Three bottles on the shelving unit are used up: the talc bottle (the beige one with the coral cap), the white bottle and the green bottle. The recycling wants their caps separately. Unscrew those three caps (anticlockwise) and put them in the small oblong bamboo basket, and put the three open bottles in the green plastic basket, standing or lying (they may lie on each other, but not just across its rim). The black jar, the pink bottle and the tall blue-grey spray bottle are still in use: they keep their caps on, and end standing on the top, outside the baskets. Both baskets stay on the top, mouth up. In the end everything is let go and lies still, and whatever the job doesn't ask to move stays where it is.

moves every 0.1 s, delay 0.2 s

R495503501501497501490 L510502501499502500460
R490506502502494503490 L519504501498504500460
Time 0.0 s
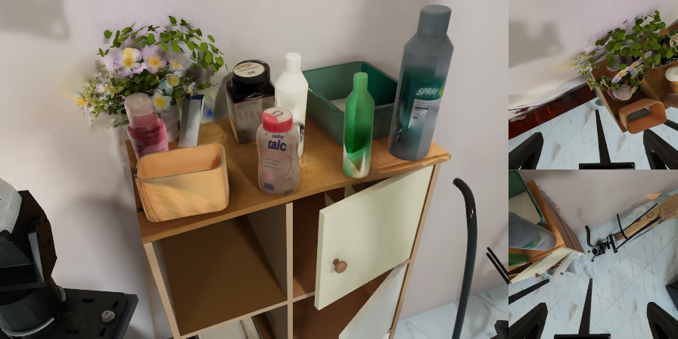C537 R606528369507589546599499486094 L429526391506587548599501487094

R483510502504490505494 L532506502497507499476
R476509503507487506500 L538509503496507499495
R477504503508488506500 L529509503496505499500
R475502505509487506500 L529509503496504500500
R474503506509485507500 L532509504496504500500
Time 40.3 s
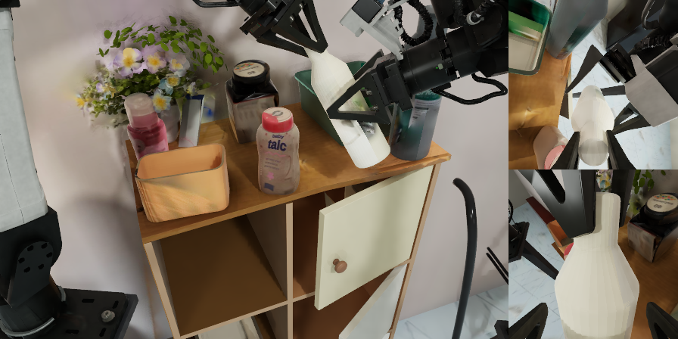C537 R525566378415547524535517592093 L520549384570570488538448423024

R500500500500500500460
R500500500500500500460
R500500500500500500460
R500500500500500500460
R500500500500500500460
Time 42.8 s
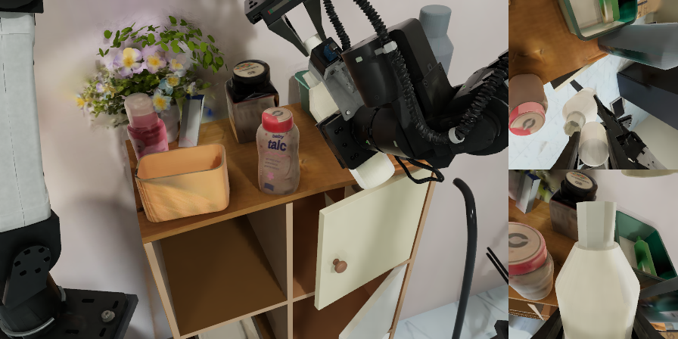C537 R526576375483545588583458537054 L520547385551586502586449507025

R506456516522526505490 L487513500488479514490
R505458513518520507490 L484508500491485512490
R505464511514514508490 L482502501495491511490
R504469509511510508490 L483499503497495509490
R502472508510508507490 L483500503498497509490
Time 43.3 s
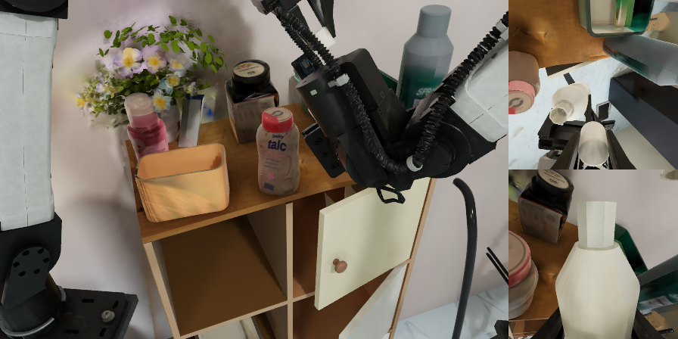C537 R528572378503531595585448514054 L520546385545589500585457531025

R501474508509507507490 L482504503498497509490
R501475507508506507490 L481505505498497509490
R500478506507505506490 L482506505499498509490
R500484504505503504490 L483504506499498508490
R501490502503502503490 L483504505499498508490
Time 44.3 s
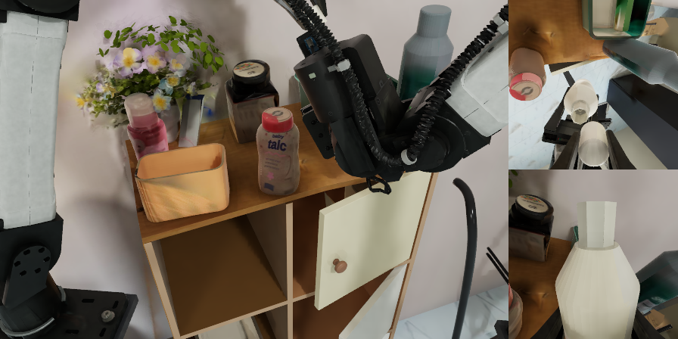C537 R528566380509523597588453503054 L517541386544590500584458533025

L489510504500499507490
L490509503500499506490
L492506502500499505490
L495504501500500503490
L498502500
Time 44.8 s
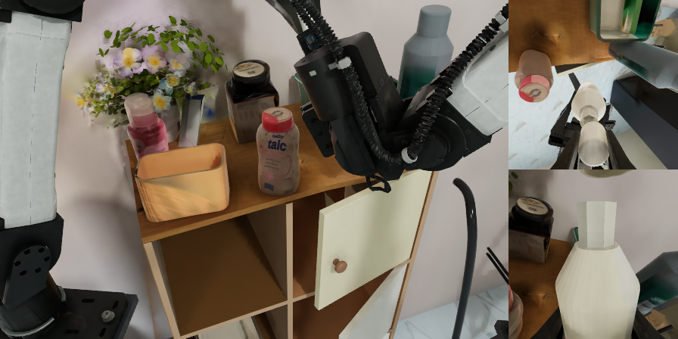C537 R528565380508523597589454503054 L515542386540592500586463534025

hold
hold
hold
hold
L501498500
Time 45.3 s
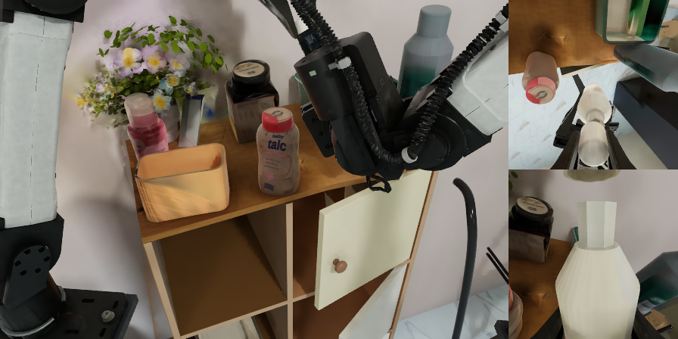C537 R528565380509523597588453503054 L514543386538593499587464534025

hold
L491502497500502502490
L481504494500504505490
R500499505498500500490 L470513490500508509490
R500499510495499501490 L461518486501510512490
R499499511495499501490 L464514485502510510490
R500498516493500503490 L465515485502511511490
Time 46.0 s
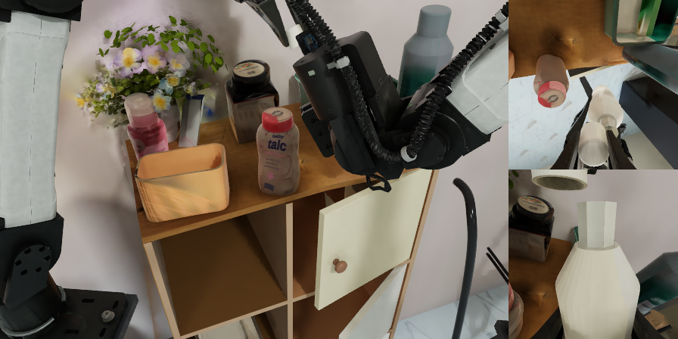C537 R527565380508525597588453505054 L508548386531595497591472530025

R501500518491499502490 L465518487502512511490
R502502521489499502490 L461522487501512513490
R502505514491499501490 L471514491501509509490
R501506516489498501490 L472513492502509509490
R500507520486498501490 L469515490502510510490
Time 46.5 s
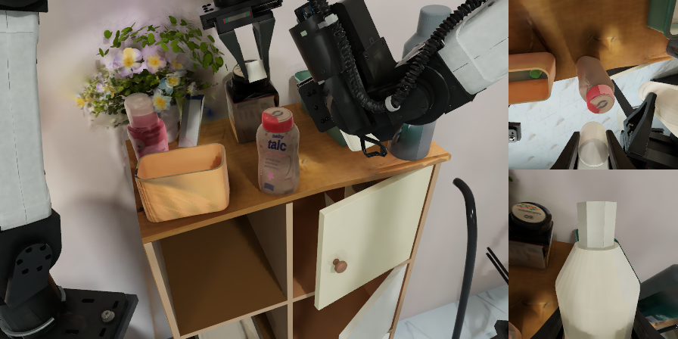C537 R528561388507532594590458508054 L495557381516598492597486518025

R501504528484499502490 L461521486501511513490
R501505531482499502490 L459522487500512514490
R500512529479497501490 L459522489501513514490
R500517525478496500490 L461521490501513513490
R499517526476496500490 L462523490501512512490
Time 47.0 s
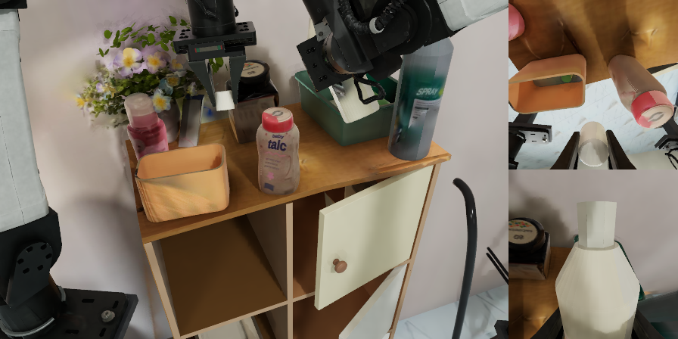C537 R528556400504545589593465513054 L483566377500599489600501505025

R498516528475496501490 L463525491501512512490
R498517519480496501490 L473518494502509508490
R500520519479496502490 L481518496502506506490
R501524520477496502490 L487519498503504503490
R501525531476496503490 L489521497502503502490
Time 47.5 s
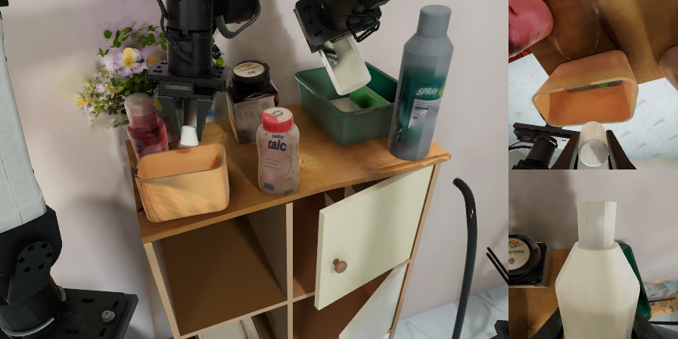C537 R527553412500562578594473522054 L472576373485598488599514492025

R505527534476496505490 L490521497502502502490
R509535529475495505490 L493517499503501501490
R510541525474494505490 L494516499
R512549519474493504490 L495514499
R514554514473492505490 L495513498
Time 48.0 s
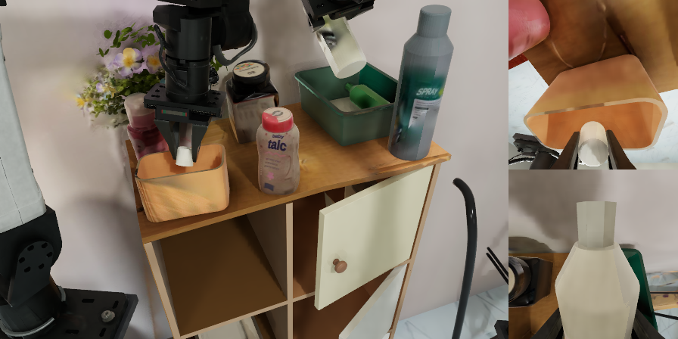C537 R530555430493577563595486527054 L470584373483598489598516490025

R510548503478493503490 L495509498
R508551496480493503490 L494508497
R506555491482493503490 L494508497
R502550494485494504490 L493508496
R498551494488494503490 L493508495
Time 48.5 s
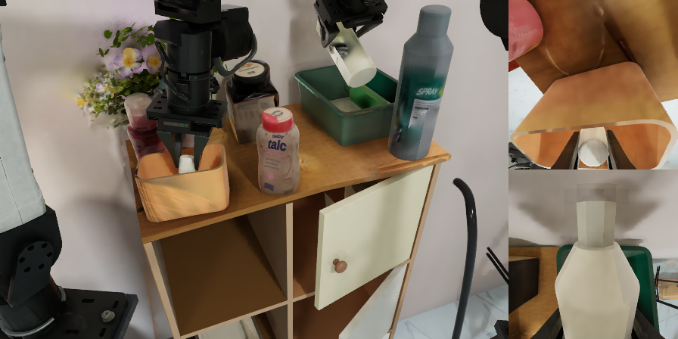C537 R536568436487588546595497532054 L470587373485598491598515490025

R499550493490496502490 L493509495
R499543493492497501490 L493508495
R498539493494497501490 L493508495
R497533496496497502490 L493507495
R497532495497497502490 L492508494
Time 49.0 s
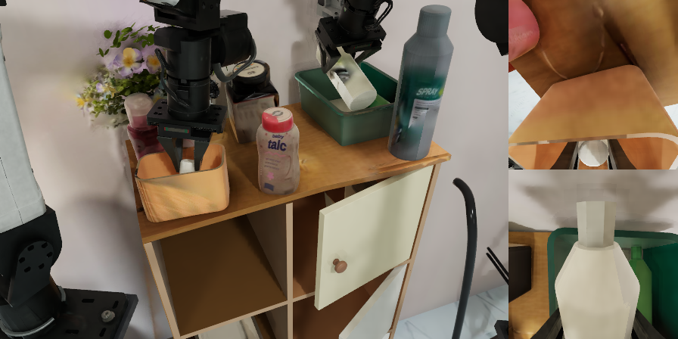C537 R536579434485591539594501534054 L470589373485599492599514490025

R497527495497497502490 L492508494498500503490
R497522495498498502490 L492507494498500503490
R496516496498498502490 L492507494498500503490
R496515495498498502490 L492507494498500503490
R497514495498498501490 L492506493498500503490
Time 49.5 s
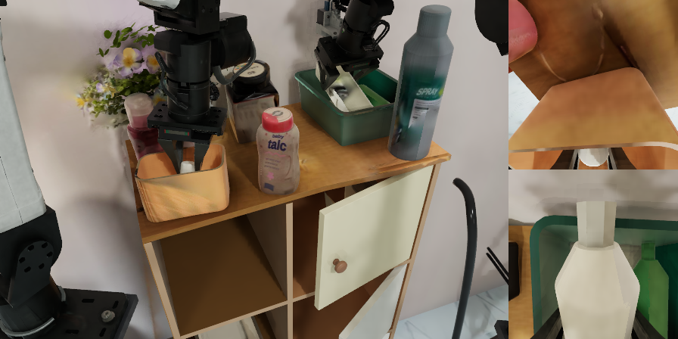C537 R536587434485591538594502534054 L470590374486599493599514490025

R498517493497498501490 L493506493498500503490
R498516493497498501490 L493505493498500503490
R499513493497498501490 L493505493498500503490
R499511493497498501490 L494504495498500503490
R499509493497498501490 L496502497
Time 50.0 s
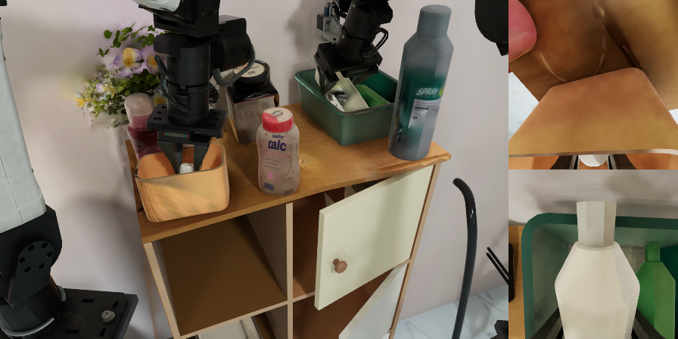C537 R536589434485591539594502534054 L469591373485598492598515490025

R499509493497498501490 L497501498
R499509493497498501490 L498500498
R499507493497498501490 L498500498
R498503496 L499499498
R498500498
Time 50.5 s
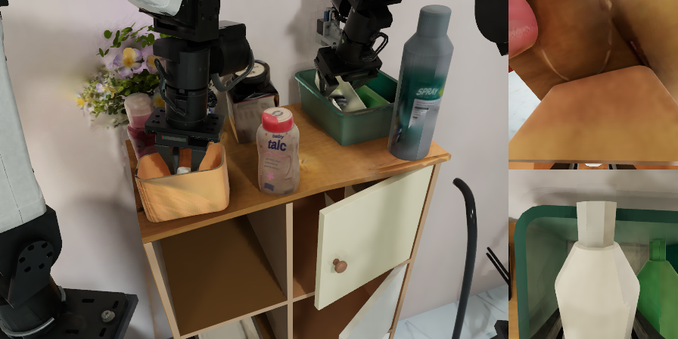C537 R536592433484592537594503535054 L468592372483598491598516490025

hold
hold
hold
hold
R501499500500500500514 L501500500500500499514
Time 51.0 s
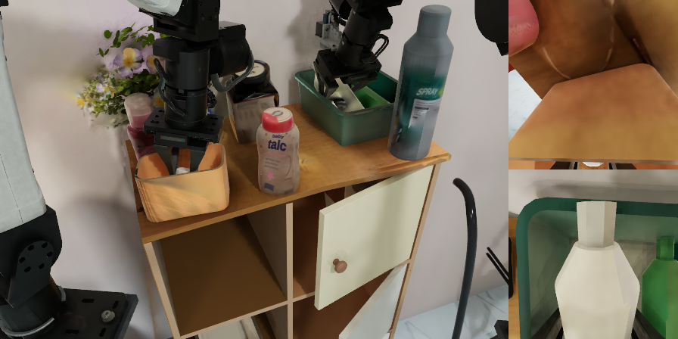C537 R535592432483592536593504536054 L468592372482598491598517490025

R501499500500500500509 L501500500501500499509
R501500500500500500508 L501500500501500499507
R500501498
R501504498 L502499502
R501506497 L502498502
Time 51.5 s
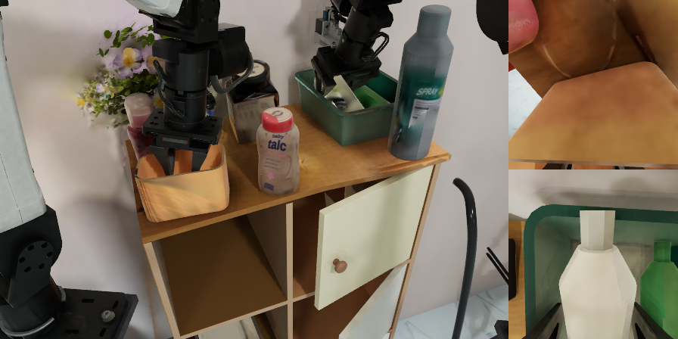C537 R535590433482591538593504536063 L467592371482598490598517490033

R502506497 L502498502
R502496496 L502498502
R503486495 L501498502
R502471492 L501499501
R501455492501499501500
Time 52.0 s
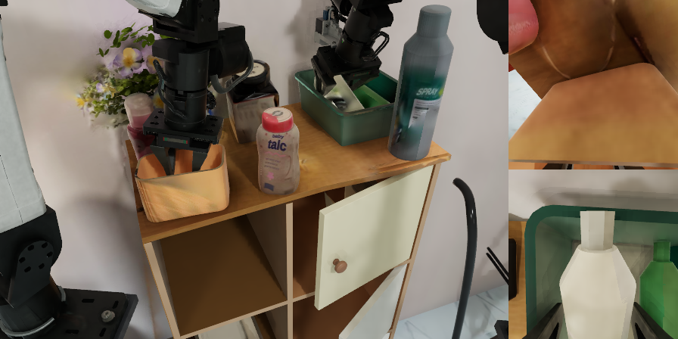C537 R535591432483592536593504536063 L468592372483598491598516490033

R499455494502499502500
R490460487504495505524 L501493500
R481469479504492507524 L501486500
R478479475503490507513 L502482501
R470483472505487510500 L504471502
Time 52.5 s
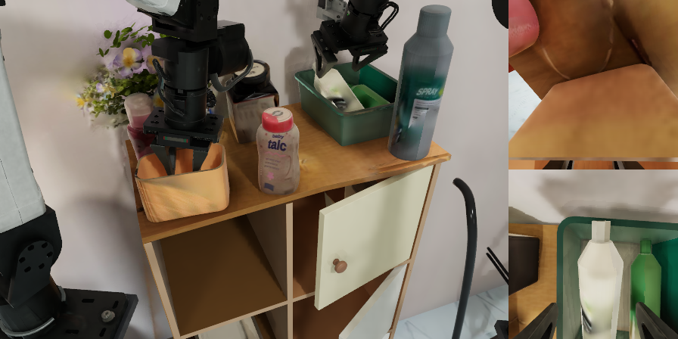C537 R535576428479590538592506538086 L468591372483598491598516490033

R466485471507486512500 L505463502
R471489475507488511500 L503465500
R473485478508488513500 L507463497499501500500
R475483479510488514500 L511463495499502499500
R477485476509488514500 L516461495499503498500
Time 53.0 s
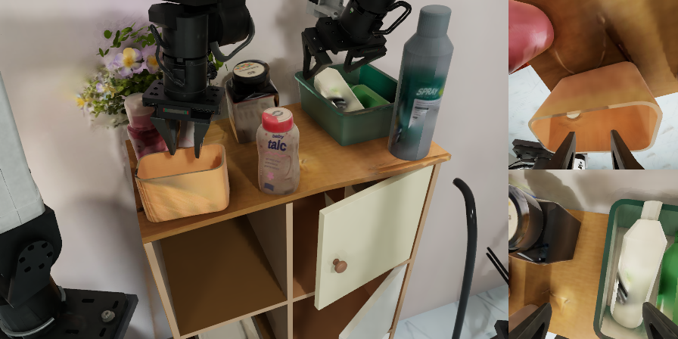C537 R526571415463585538585514552086 L470580375485599494598514490033

R479482475509488514500 L523462495501505496540
R480480475510487515500 L527465494502506495540
R484481473510487515500 L530469493502507494522
R488482469510487516500 L535473495503507494500
R491483467511486517500 L538477498503507494500
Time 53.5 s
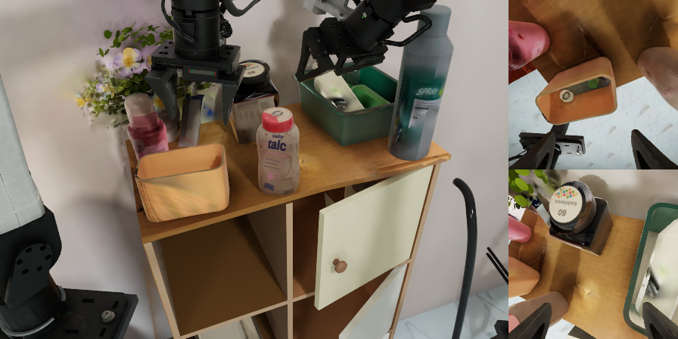C537 R522567403446575538574521563086 L480565375491600500598509482073

R493485473510488515500 L533484500502506496500
R497489472511487515500 L533494503501505498500
R502493471512486516500 L533500505500505499500
R504497476510488514500 L529502505500504499500
R506500478510487514500 L528502505501504499500
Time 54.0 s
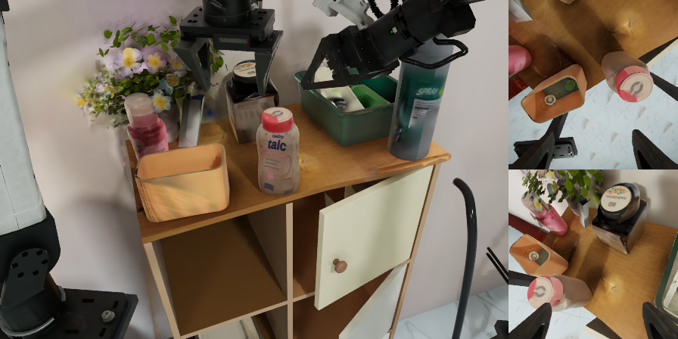C537 R522565387429560536560526576086 L493558375499600507596503473073

R505501481511487515500 L525502505501503498500
R506503483510488512500 L522501505502503498500
R506502486509488512500 L519503504
R504499490510489511500 L516503504501502500500
R505501490508490510500 L516503505
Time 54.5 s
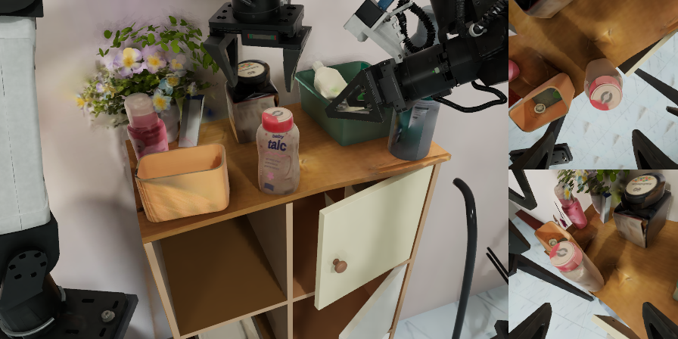C537 R527568378417547530547528584086 L500557376501600508595502469073

R503500492506492507500 L513504504
R502498494506493507500 L509504503
R502500494505493506500 L506504503
R504504493503494506500 L506504503
R504505494503494505500 L506503503
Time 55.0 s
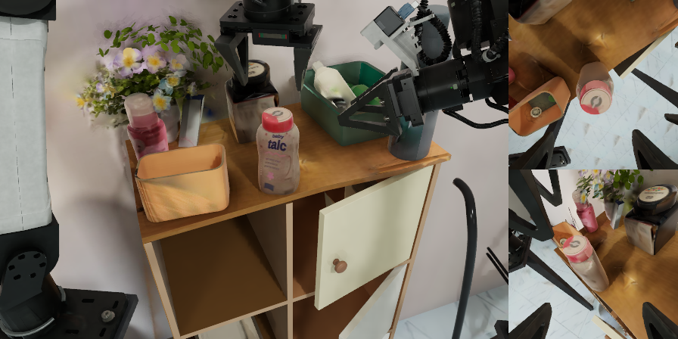C537 R529569375411538527538525589086 L503557377502600509595501467073

R503505496502495504500 L504503502
R503507496501495504500 L502502501
R503510495500495504500
R503511495499496503500
R502510496498497502500
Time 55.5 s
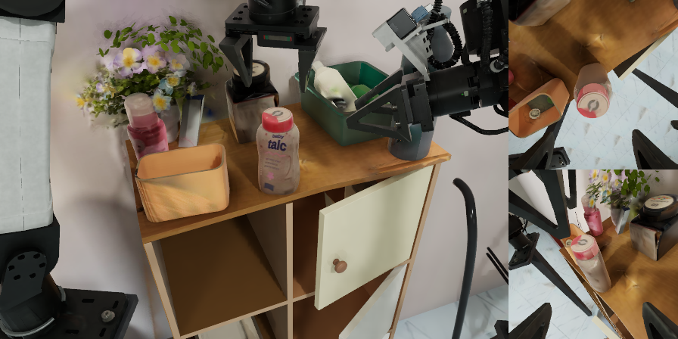C537 R531569374409532524532522592086 L504558377501600509595502468073

R501507498498498501500
R501507499
R501507499
R501507499497499501500
R500507500
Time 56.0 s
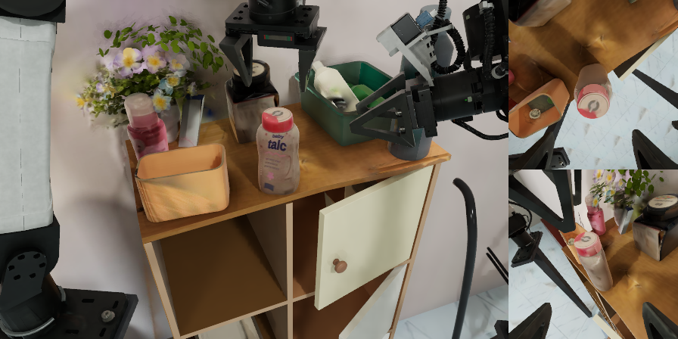C537 R531569373408531523530522593086 L504558377501600509595502468073

R500505500
R500502500
hold
hold
hold
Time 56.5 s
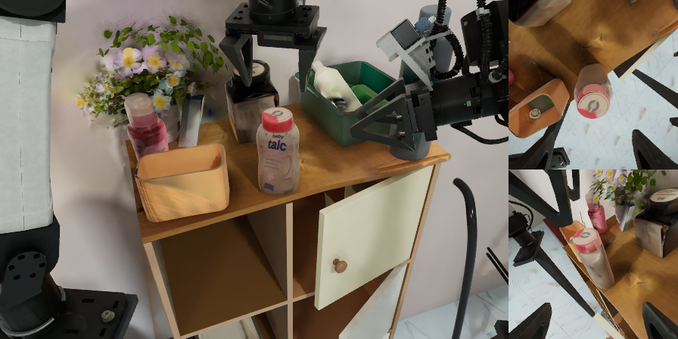C537 R531571373407531521529524592086 L504558377501600509595502468073

hold
L500507500
L501514501500501500500
L500522501
L500525502500502500500
L501521503
L502516504502502498500
L502512503502502497500
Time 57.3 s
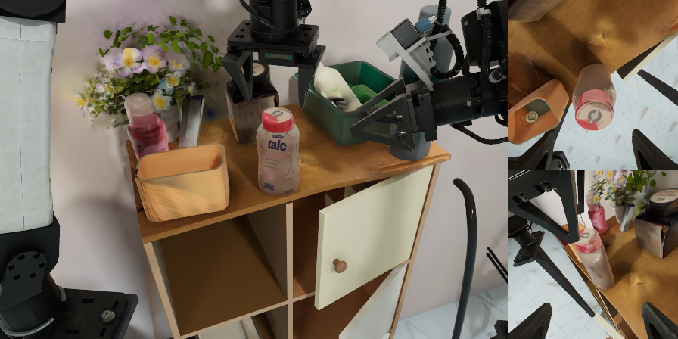C537 R531571373407531521529524593086 L504566377499600507594503467073

L501510503502502498500
L501508502501502498500
L501503502501502498500
L499505501
L498507500
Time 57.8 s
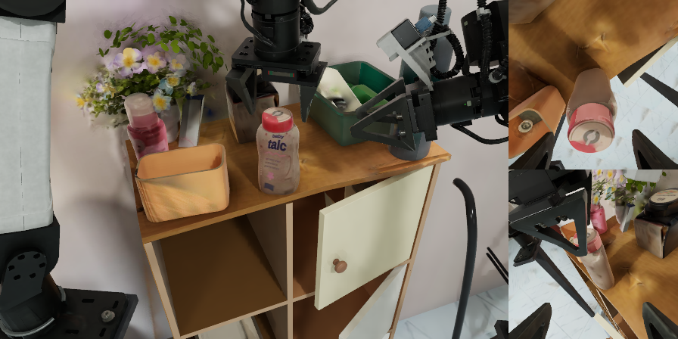C537 R531571373407531521529524593086 L505570378500600508594502466073

L498508500
L498505500
L499503500
L498502499
L497502499
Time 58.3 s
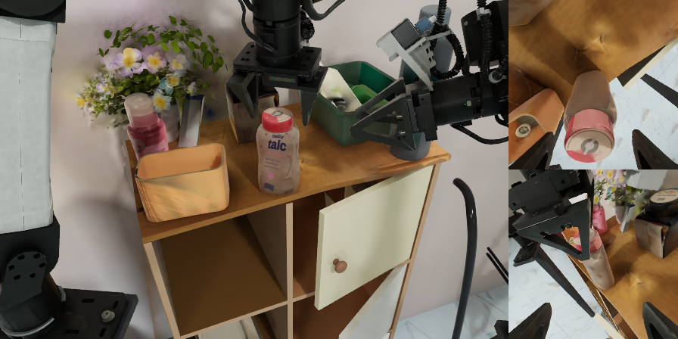C537 R531571373407531521529524593086 L505571378501600509594502466073

L497502499
L497502498
L498500499
L499497500
L500496500
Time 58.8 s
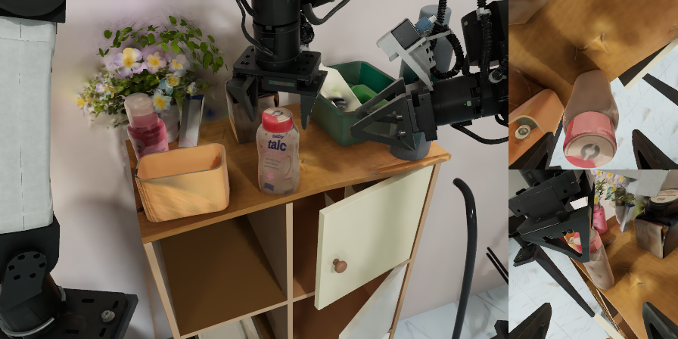C537 R531571373407531521529524593086 L505573378500600508594503465073

L500496500
L499497500
L499498500
hold
hold
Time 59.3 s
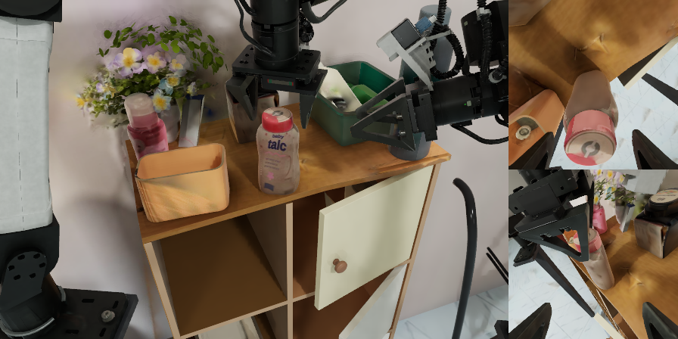C537 R531571373407531521529524593086 L505572378501600509593502464073

hold
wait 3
L500500500500500500460
L500500500500500500460
L500500500500500500460
L501500499500500500460
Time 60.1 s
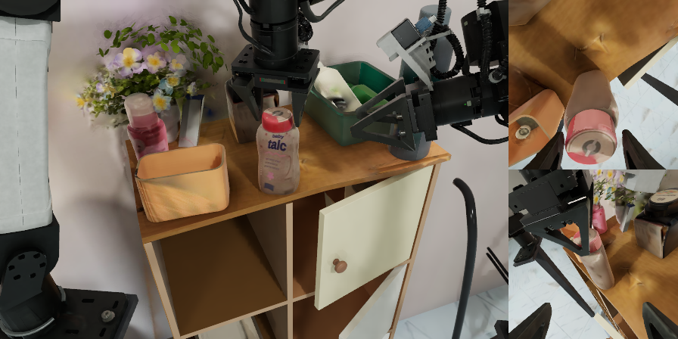C537 R531571373407531521529524593086 L505572378501600509594502465045

L501500500500500500460
L501500500500500500460
L501491500
L501482500
L502467500500500498490
L503456501499500497490
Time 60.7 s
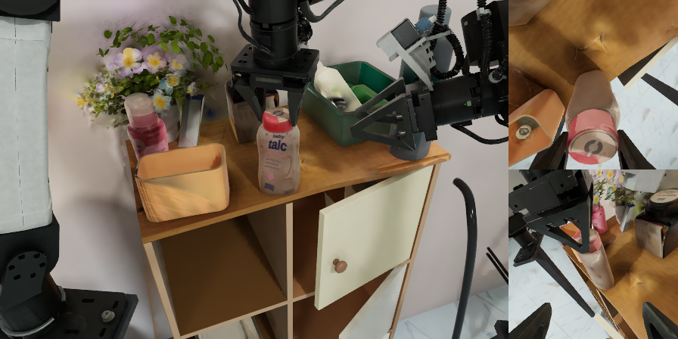C537 R531571373407531521529524593086 L505571378501600508594502465045

L501467500
L500482500494501495490
L501498499488503492490
L505502500485504487490
L511502502485504482490
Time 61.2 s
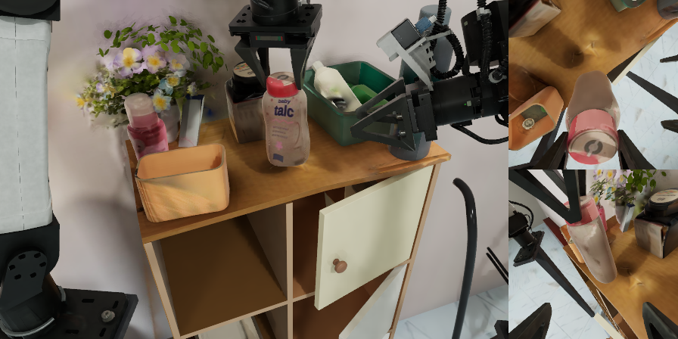C537 R531571373407531521529524593086 L506559379509599506593494465045

L516504501485505480490
L519505500485506478490
L520506500486506478490
L520506501487506478490
L519507501488506480490
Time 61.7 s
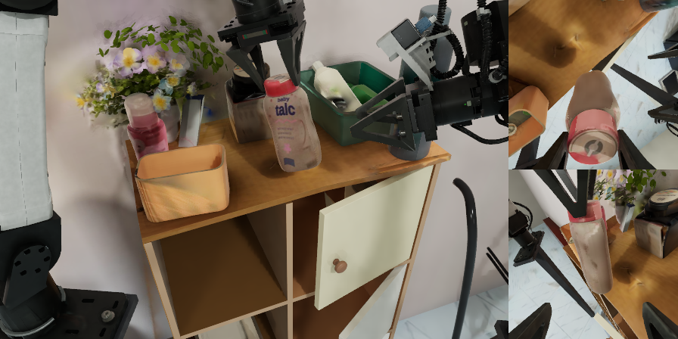C537 R531571373407531521529524593086 L507560381529595488589469467045

L519508501489506481490
L518509501490505483490
L517509501491505485490
R494502501 L515507501492504487490
R488504502 L513505500493503489490
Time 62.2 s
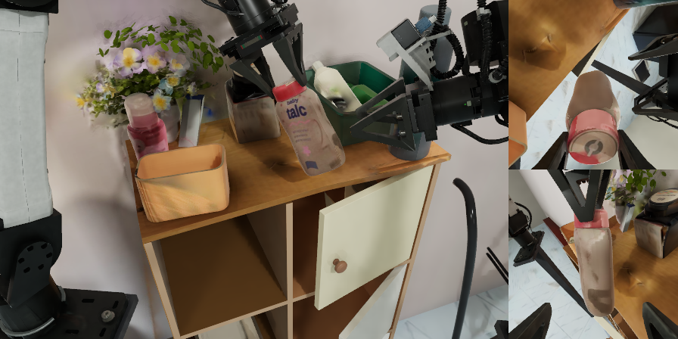C537 R531571373407531521529524593086 L510563381545586476580449469045

R480507504 L510504499495503492490
R475506505 L509504499496502494490
R478503506 L508504500497502495490
R482500507 L507504500497501496490
R484498508503502501500 L506504500497501497490
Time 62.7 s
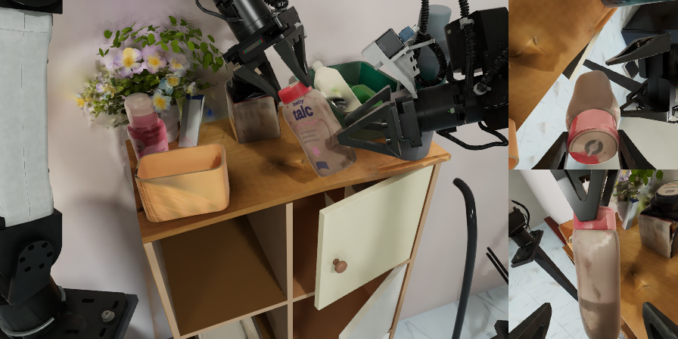C537 R526575373407532520529526592086 L511563381550582473576443469045

R484498507503501501500 L505503500497501498490
R485497507 L503502500
R488496507503501501500 L502500500
R488494507503501501500 L501497500
R487493507504500501500 L501496501
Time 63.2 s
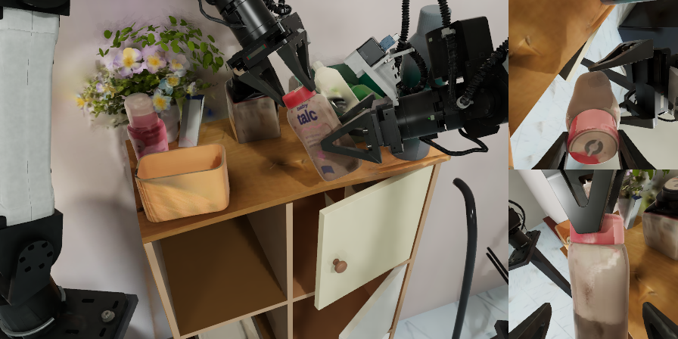C537 R522577374408533521530527592086 L513565381552580469575441471045

R486494507503500501500 L501497501
R488493507504500502500 L500497501
R491491508504500502500 L500497501
R493489507504500502500 L500497501
R494489506504500502500 L500498500
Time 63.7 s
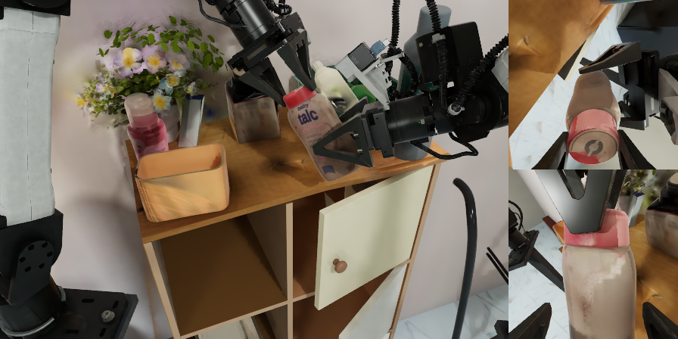C537 R519579374408533521530527591086 L513565381552580469575440471045

R494489506504500501500
R494490506504500501500
R494491505503500501500
R496494503
R498497501
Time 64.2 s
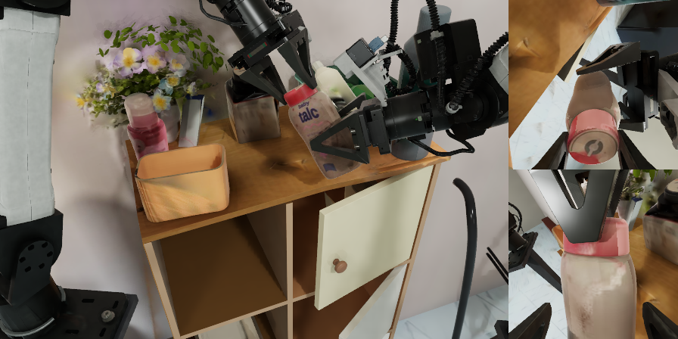C537 R518577376408532522530525592086 L513564381552580470574440470045

hold
hold
hold
R500499500501500500460
R500499500501500500460
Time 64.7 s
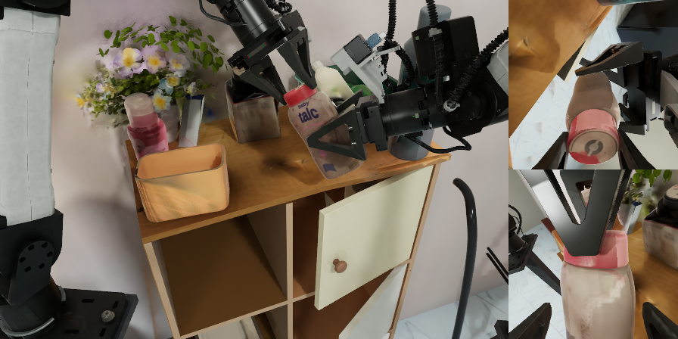C537 R518576376408531522530525592086 L513564381552580470574440470045

R500499500501500500460
R500499500501500500460
R500499500500500500460
R500499500500500500460
R500499500500500500460
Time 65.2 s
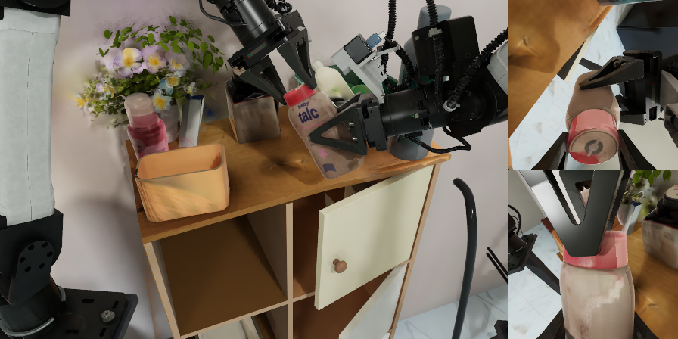C537 R518576376408532522530525592047 L513564381552580470574440470045

R500499500503503499490 L500500500498496502490
R500499501505507497490 L500500500495492503490
R501499501509514494490 L500499500492486506490
R502499501512518492490 L500499500488481508490
R503499503513521491490 L501499501487477510490
R504499505514522491490 L502499502487476511490
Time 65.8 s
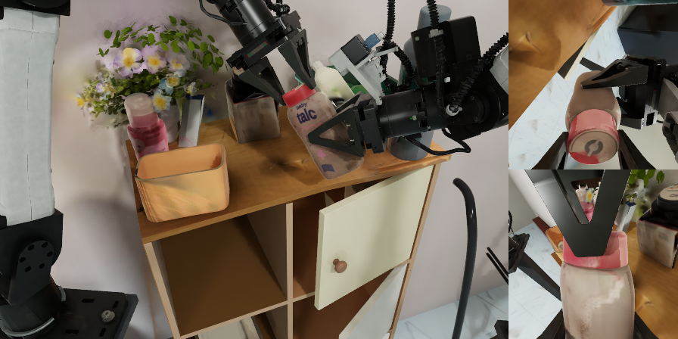C537 R517576376412535533540518590047 L513564381551580469579442480045

R505499506515523491490 L502498504488476511490
R506499506515524491490 L503498505488476511490
R507499506515524491490 L503499506488476511490
R508500506514524490490 L504500506488476511490
R510501505513525490490 L505501506488476511490
